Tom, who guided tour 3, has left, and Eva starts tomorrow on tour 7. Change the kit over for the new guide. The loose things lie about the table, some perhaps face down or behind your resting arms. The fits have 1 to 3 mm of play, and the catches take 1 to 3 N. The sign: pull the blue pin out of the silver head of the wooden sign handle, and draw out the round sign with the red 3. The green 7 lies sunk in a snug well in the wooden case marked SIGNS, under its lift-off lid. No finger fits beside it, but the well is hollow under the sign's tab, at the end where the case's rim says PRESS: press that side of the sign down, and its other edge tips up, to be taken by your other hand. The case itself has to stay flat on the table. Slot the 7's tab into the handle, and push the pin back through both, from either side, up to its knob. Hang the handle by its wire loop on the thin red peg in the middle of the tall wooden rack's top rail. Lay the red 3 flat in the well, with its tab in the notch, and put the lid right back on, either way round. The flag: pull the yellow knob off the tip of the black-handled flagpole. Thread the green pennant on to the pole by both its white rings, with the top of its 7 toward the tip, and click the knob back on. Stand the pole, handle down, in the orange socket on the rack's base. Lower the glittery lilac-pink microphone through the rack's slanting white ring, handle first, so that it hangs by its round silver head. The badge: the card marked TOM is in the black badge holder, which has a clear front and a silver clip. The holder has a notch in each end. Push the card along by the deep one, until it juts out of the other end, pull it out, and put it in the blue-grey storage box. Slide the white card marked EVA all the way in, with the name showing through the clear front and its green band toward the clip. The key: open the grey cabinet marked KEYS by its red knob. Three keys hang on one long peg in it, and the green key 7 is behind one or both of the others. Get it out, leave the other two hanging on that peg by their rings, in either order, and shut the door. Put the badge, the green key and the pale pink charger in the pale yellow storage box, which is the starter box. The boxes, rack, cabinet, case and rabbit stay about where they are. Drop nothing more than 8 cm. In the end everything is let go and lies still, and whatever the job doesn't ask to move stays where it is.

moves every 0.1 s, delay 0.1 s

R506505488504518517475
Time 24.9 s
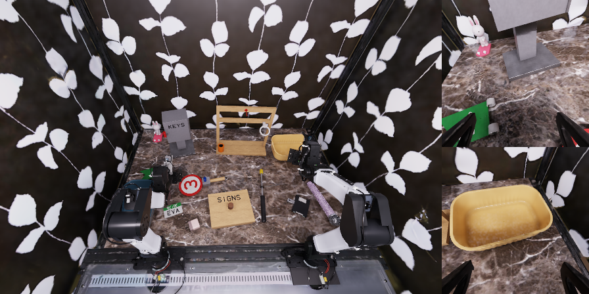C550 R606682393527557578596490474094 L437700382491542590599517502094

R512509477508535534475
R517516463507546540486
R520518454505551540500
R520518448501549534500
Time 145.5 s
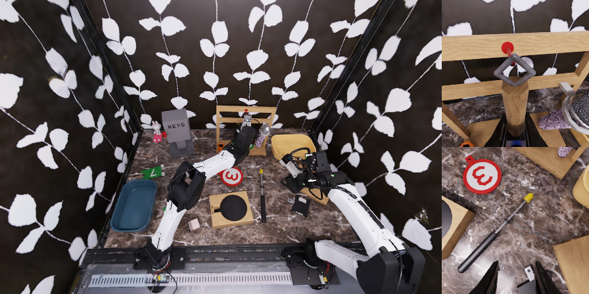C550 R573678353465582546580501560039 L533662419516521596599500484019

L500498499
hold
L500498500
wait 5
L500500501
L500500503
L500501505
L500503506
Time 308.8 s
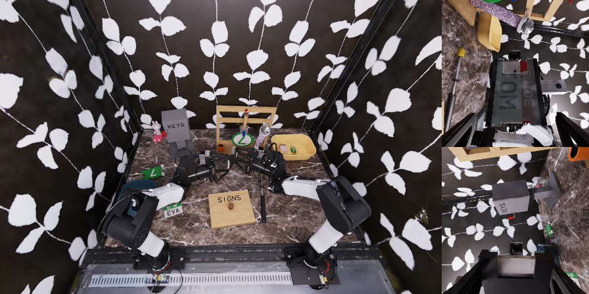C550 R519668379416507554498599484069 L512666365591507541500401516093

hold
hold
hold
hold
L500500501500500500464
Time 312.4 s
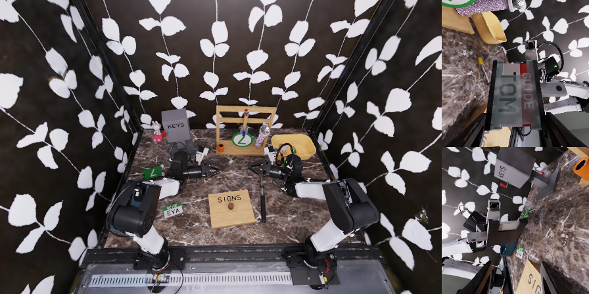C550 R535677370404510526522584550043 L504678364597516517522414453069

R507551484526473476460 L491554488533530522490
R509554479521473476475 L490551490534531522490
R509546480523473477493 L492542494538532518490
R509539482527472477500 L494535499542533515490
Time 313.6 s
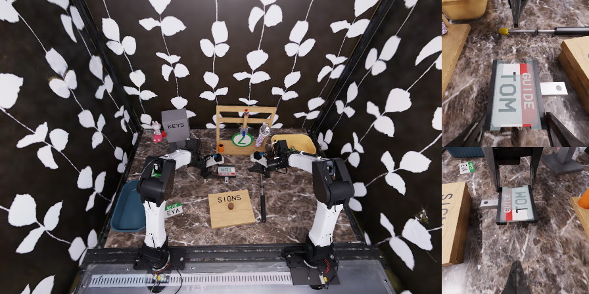C550 R538700379415553503503499600000 L502707380579561504499508400069

R488516498498498495500 L500530488491500500490
R487515494495499497500 L500528487491500499490
R486513493495499498500 L500525486492501499490
R485511493495499499500 L501523486492501499490
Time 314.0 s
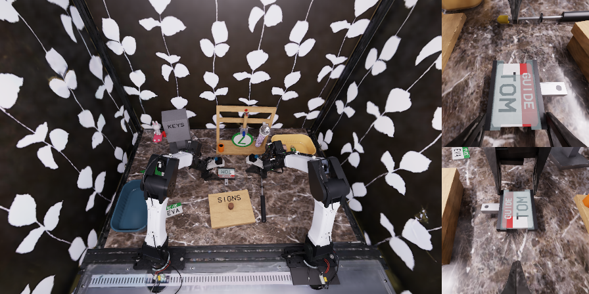C550 R535704379417556503501495600000 L502713381579562504499508400069

R485512494495500500500 L500519485492501499490
R485513494494500500500 L500515484491501499490
R485514494494500500500 L500512483491501499490
R485515493493501500500 L500511484491501499490
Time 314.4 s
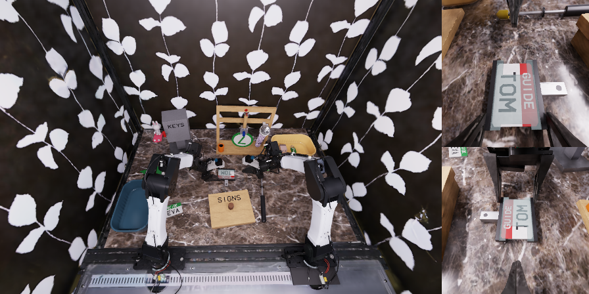C550 R531706380417556504499493600000 L502715381579562504499508400069

R484515492492501500500 L500511484491501499490
R485515491492501500500 L500511483491501499490
R490513489491501499500 L500510484491501499490
R495511489491501499500 L501506487493501498490
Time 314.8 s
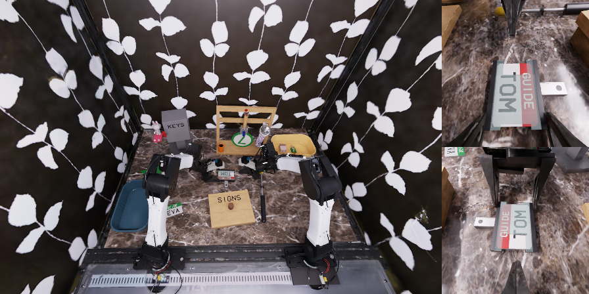C550 R526708380417556503499493600000 L502716380579561502499505400069

R498509489491501499500 L500504491495501499490
R498509489492501499500 L500503493497500500490
R498509489492500499500 L500502496
R499509488492500499500 L500501498
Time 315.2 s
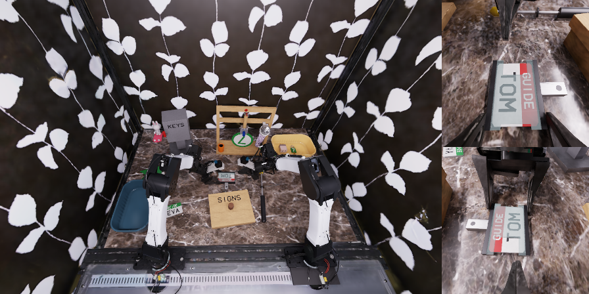C550 R526708380417556504500493600000 L502717378580560499498501400069

R499509489492500499500
R500507490493500499500
R500504493495500500500
R500502495
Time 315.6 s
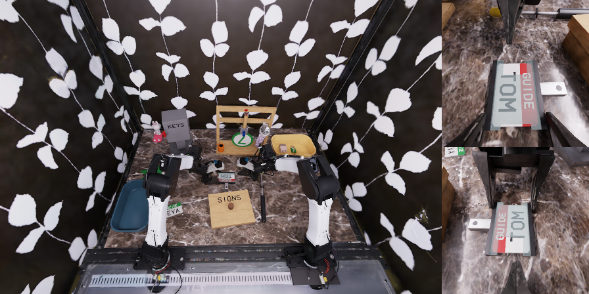C550 R526711378418557501500499600000 L502717378580560499499500400069

R500500498
hold
hold
hold
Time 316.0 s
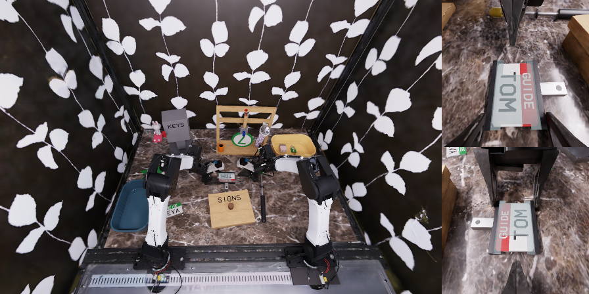C550 R526711378418557500501501600000 L502717377580560499499500400069

R499498500
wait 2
R498503500
R497507500
R496511500501501500500
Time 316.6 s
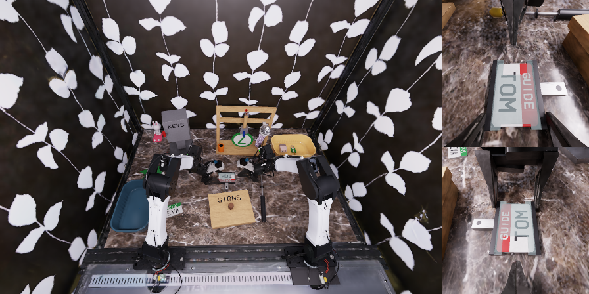C550 R526711377418557499500501600000 L502717377580560499499500400069

R496512500
R496512501
R496511503503502500500
R497507504503502500500
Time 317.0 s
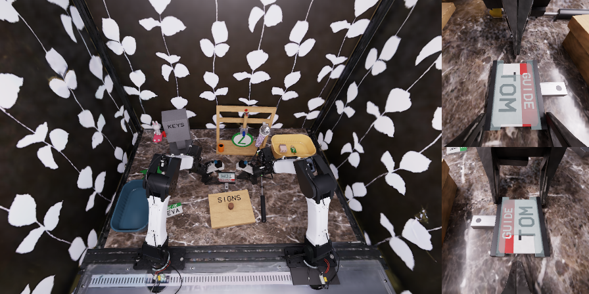C550 R525716376418557499500502600000 L502717377580560499499500400069

R498504504503502500500
R499501505503502500500
R500501504
R501501504
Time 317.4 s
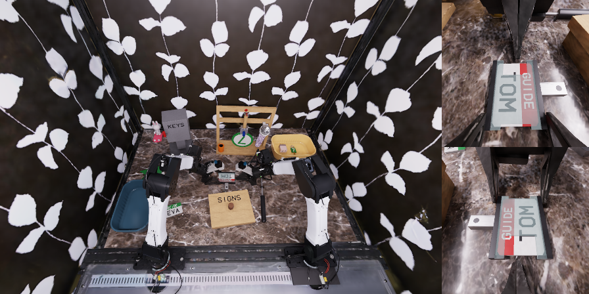C550 R524717376417556500501502600000 L502717377580560499499500400069

R501501504
R501501503
R501501503
R501501502
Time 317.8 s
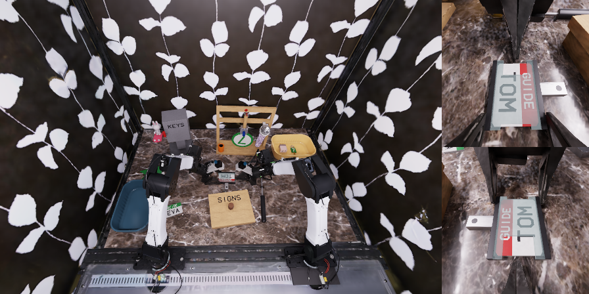C550 R524717376417556501502501600000 L502717377580560499499500400069

hold
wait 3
R498501500
R495501500
R491500501
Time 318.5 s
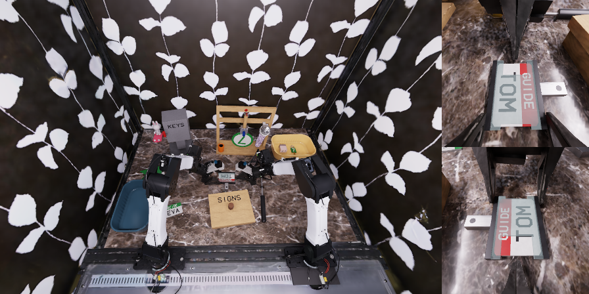C550 R524717377417556502502500600000 L502717377580560499499500400069

R489500500
R488500501
R488500502
R487500503
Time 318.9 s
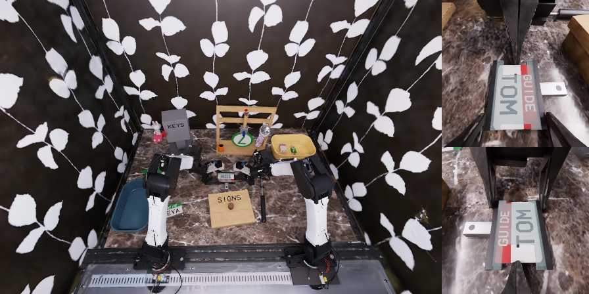C550 R521717376418557502502500600000 L502717377580560499499500400069

R485500503
R485500503
R485500503
R489500503
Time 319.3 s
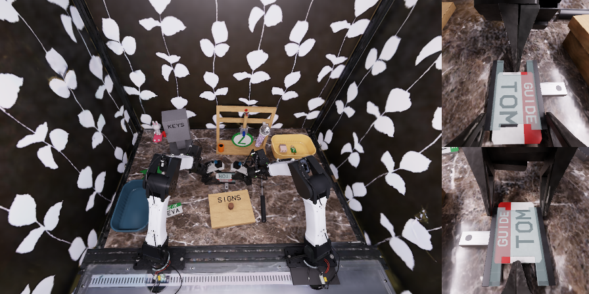C550 R518716377418557502502500600000 L502717377580560499499500400069

R492500502
R494500502
R494500502
R494500502
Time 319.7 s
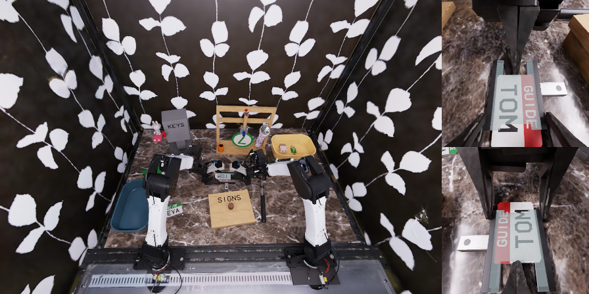C550 R517717377418557502503501600000 L502717377580560500499500400069

R494500502
R494500502
R494500502
R494500502
R494500502
R502500501
R509500501
R516500500
R522500499
R527499497
R530499494
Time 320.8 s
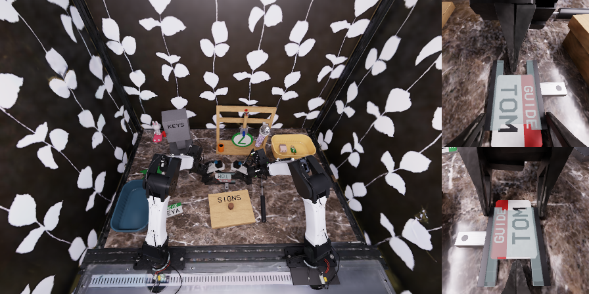C550 R520716378417556503502499600000 L502717377580560499499500400069

R523499492
R517499492
R511499492
R509499492498500498500
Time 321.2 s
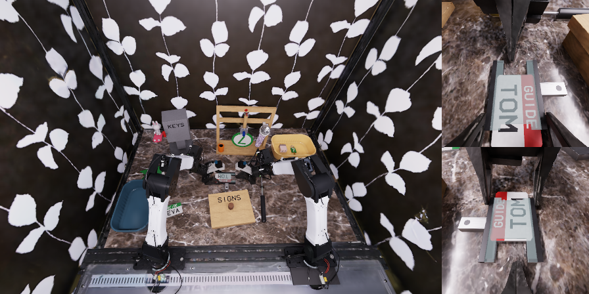C550 R524716378417555503502498600000 L502717377580560499499501400069

R509499493497501498500
R509499493497501498500
R508499495
R505499497
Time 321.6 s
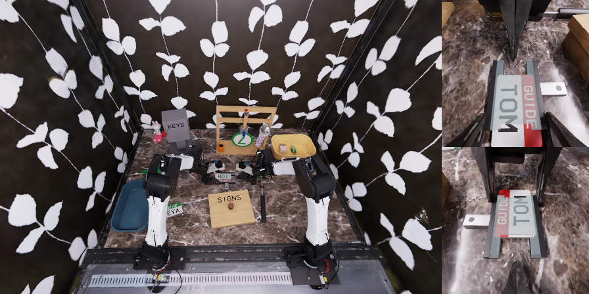C550 R526717377417556502502500600000 L502717377580560499499501400069

R502499499
hold
hold
hold
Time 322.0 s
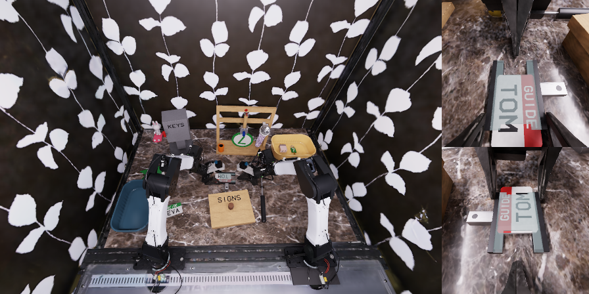C550 R526717376418557501502501600000 L502717377580560499498501400069

R499499501501500501540
R499499501501500501540
R499499501501500500540
R499498501501500501540
R499498501501500501540
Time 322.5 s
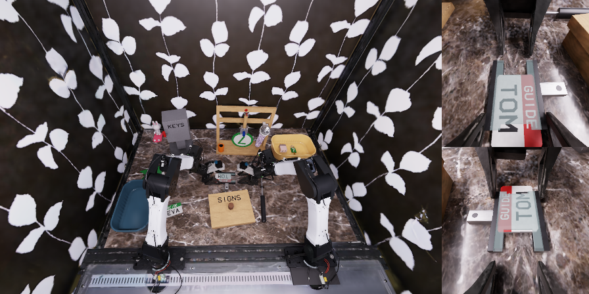C550 R527717376418557502503501600063 L502717377580560499498501400069

R498498501501500501524
R498498502501500501508
R498498502
R498498502
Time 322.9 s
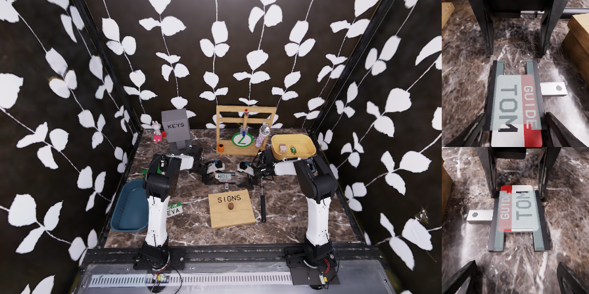C550 R527717376418557502503501600087 L502717377580560499498501400069

R498498502
R499498502
R499498502
R499498502
R499498501
hold
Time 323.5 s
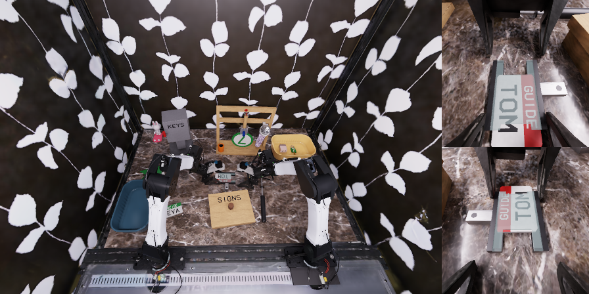C550 R526717376418557502503500600087 L502717377580560499498501400069

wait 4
R492499501
R485500501
R480500503500499500500
R476501504
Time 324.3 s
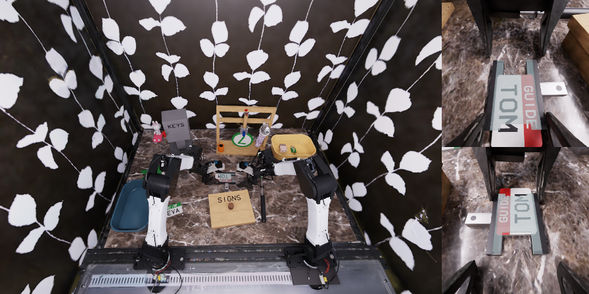C550 R524716376417556502502501600087 L502717377580560499498501400069

R483503506
R492507506
R499511504
R500511504
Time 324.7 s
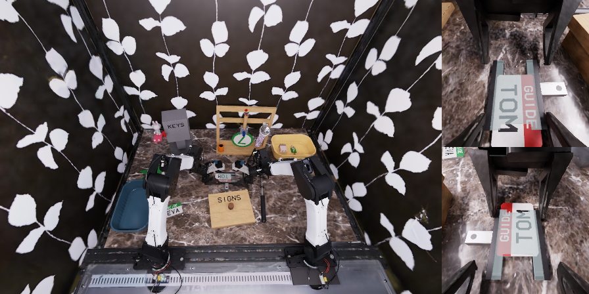C550 R520714376417555501501499600087 L502717377580560499498501400069

R500510504
R500510504
R500508503
R499504502
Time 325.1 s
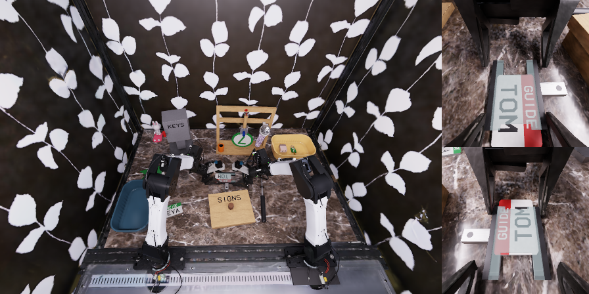C550 R520717377418557501502501600087 L502717377580560499498501400069

hold
hold
hold
hold
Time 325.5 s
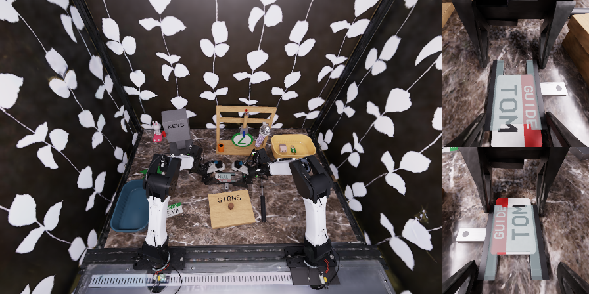C550 R520717377418557502502500600087 L502717377580560499498501400069

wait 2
R500500499500500500470 L500500500499500500514
R500500499500500500470 L500500500499500500507
R500500500500500500483
R500500499500500500489 L502497502
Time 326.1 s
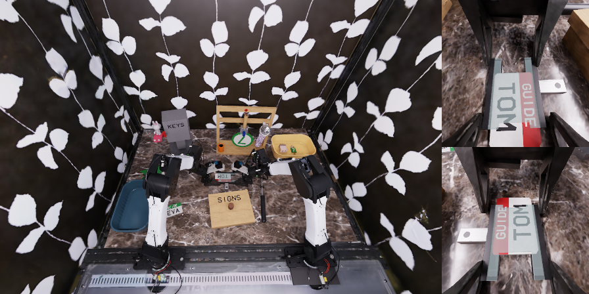C550 R520717377418557502502500600069 L502718377579562499498501400076

R500500499500500500489 L502498501
R500500499500500500489 L502498501
L502498501
L502498501
L502498501
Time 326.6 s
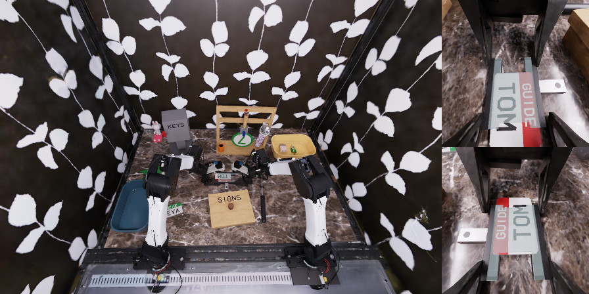C550 R520717377418557502502500600069 L502718377578562499498501400076

L502498501
L502498501
L502498501
L502498501
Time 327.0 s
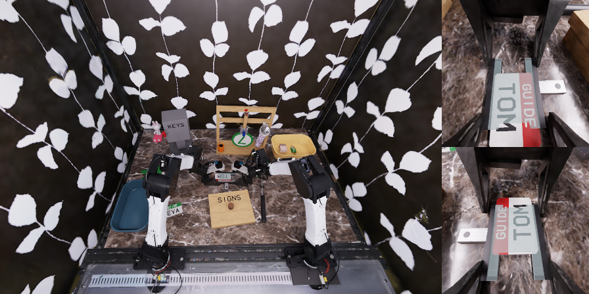C550 R519717377418557502502500600069 L502718377579562499498500400076

L502498501
L501498501
hold
hold
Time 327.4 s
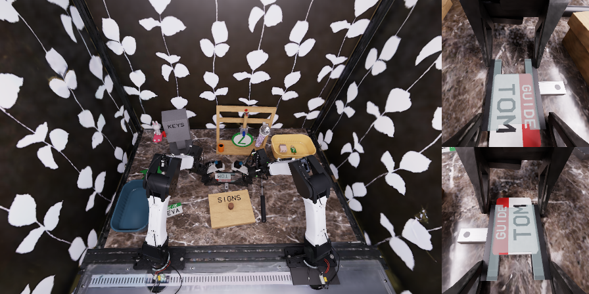C550 R519717377418557502503500600069 L502718377579561498498499400076

L495499501
L490500501
L486500500
L482500500
L487500499
L493500498
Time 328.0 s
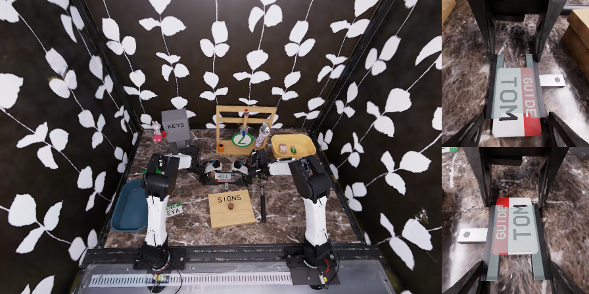C550 R519717377418557502503500600069 L498718378579561499499500400076

L498500497
L499500498
L499500498
L499500498
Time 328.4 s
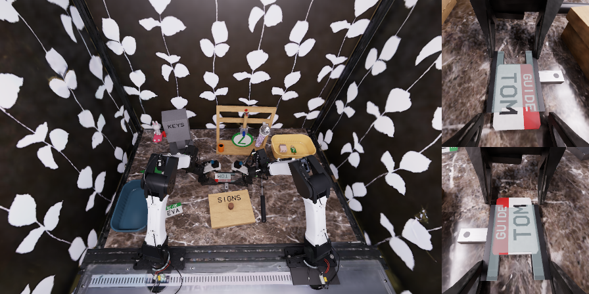C550 R519717377418557502503500600069 L498718377579561499499500400076

hold
hold
L499500500501500500466
L499499500500500500466
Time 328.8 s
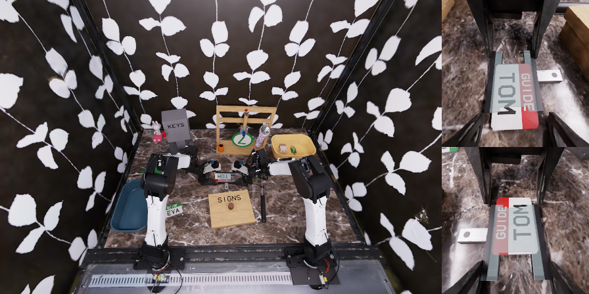C550 R519717377417556501501500600069 L497718378579561499498501400061

R501500502 L500500498499500500481
L500500499500500500489
L501500500501501500489
L500500500501500500489
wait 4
L492500500
L483500500
L477500499
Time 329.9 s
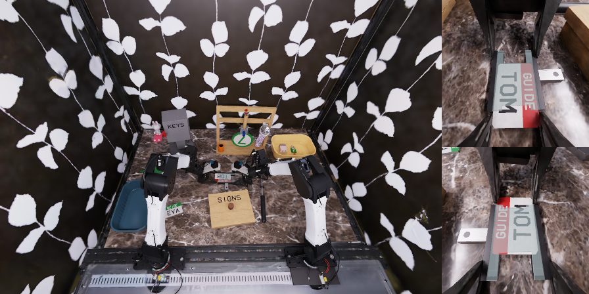C550 R519717377417556502502500600069 L497718377580560499498500400053

L470500499500501500490
R503501500 L465501498501502501490
R507502502 L461502498
R510503503 L458503498501502502490
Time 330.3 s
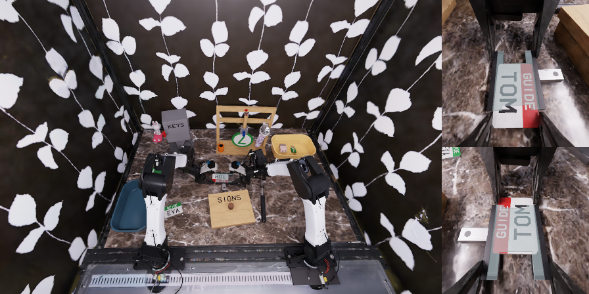C550 R516716376417556500501501600069 L491717376581559498497500400053

R511503504 L459503497500502503490
R507501503 L468501499
R503500501 L474501498499502502490
L482501499498500501490
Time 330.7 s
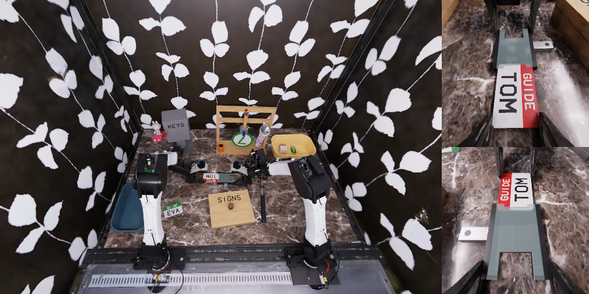C550 R519717377418557501501500600069 L480717377580560499496503400053

L487502500497498501490
L494502501497499501490
L498502499497500501490
L499502499497500501490
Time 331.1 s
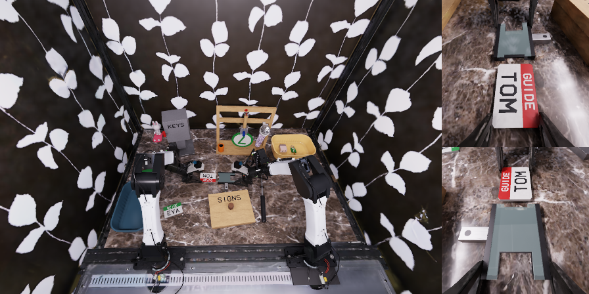C550 R519717377418557501502500600069 L477717378580560500497503400053

L499501499497500501490
L499501499496499501490
L499501499497499501490
L499501498
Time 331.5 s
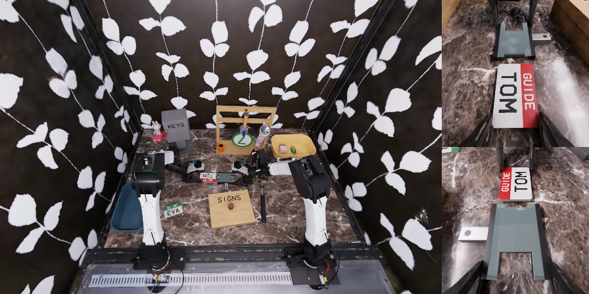C550 R519717377418557501502500600069 L477717378580560499497502400053

L499501499
hold
hold
hold
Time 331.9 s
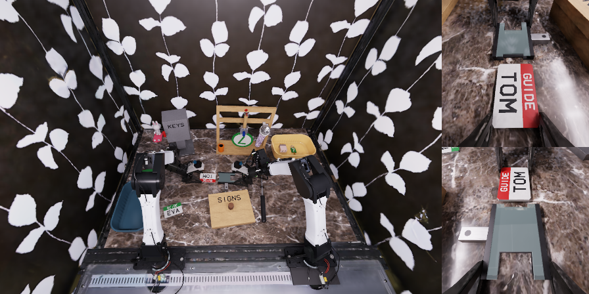C550 R519717377418557501502500600069 L477718377580560499498501400053

hold
hold
L495482496498500500490
L490464492495500500490
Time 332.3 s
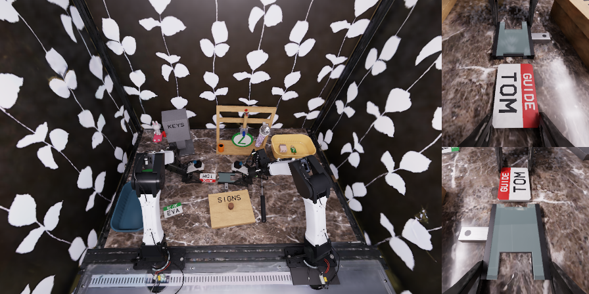C550 R519717377418557501502500600069 L477717377580560498498499400053

L479448490498495501490
L469437490503490503490
L459431482504481505490
L453434474501474506490
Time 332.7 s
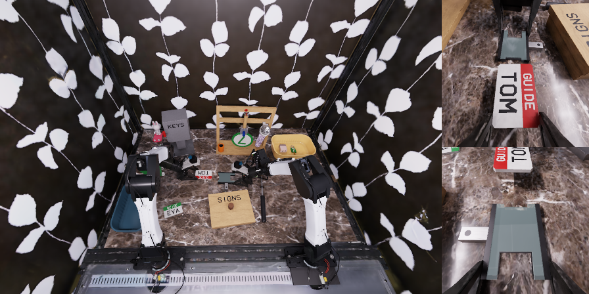C550 R519717377418557501502500600069 L468702375578562506507500400053

L448446466495467506490
L445456464493463506490
L441469462492459506490
L438477461493458507490
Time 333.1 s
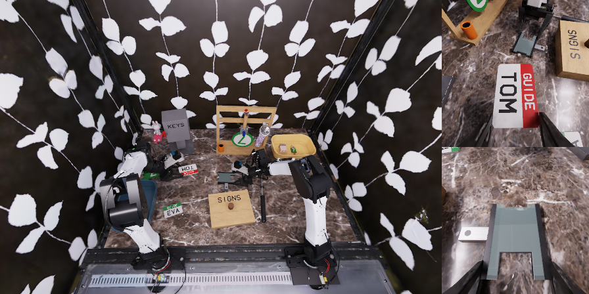C550 R519717377418557501502500600069 L450685364567568531543499410053

L435488460495457507490
L434495460497458508490
L435509461498459508490
L436517464500460508490
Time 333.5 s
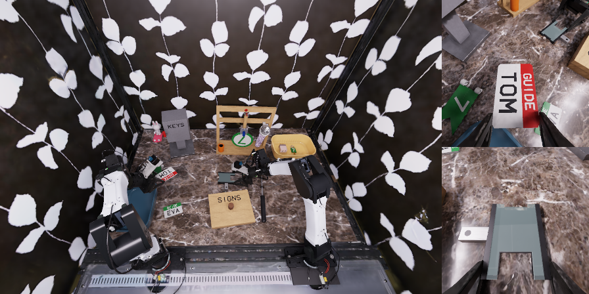C550 R519717377418557501502500600069 L429682350542573553580498440053

L433524474505464512490
L427526483510467517490
L437529497513477520490
L448530506514486521490
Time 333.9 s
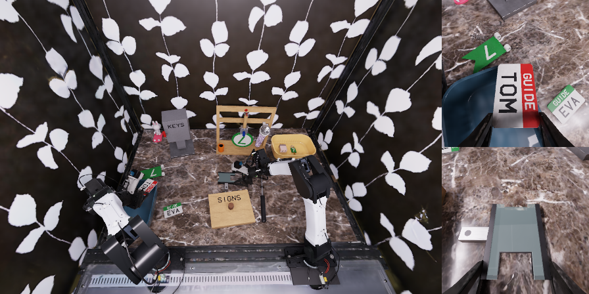C550 R519717377418557501502500600069 L411693339514576564596504474053

L470537507510494515490
L485544504505498509490
L495539500502499504490
L499529498501499502490
